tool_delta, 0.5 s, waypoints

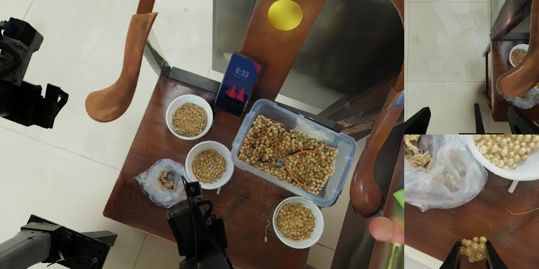R -4 830 -3, -2 95 32, 98 -4 17, 28. L -282 564 221, 16 87 46, 94 0 -34, 92. Camera 871, 0 97 24, 100 0 0

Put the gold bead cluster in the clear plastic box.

R513502481504505500495 L500500500
